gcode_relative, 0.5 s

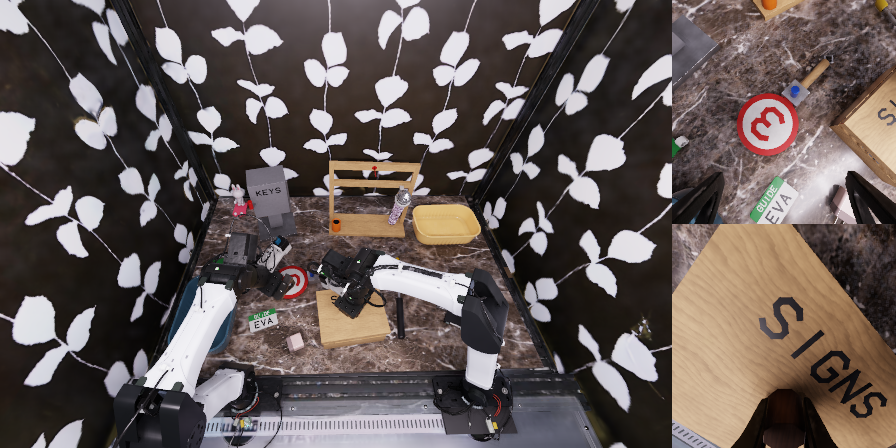R 198 13 104, 4 5 -100, 79 -62 0, 25. L 267 224 170, 47 -33 -82, -57 -82 0, 94. Camera -131 74 873, 64 -2 -77, -1 -100 1

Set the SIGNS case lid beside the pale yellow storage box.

T1 G91 G1 X0.6 Y0.4 Z-1.1 A0.1 B-0.1 C0.0 S12.4
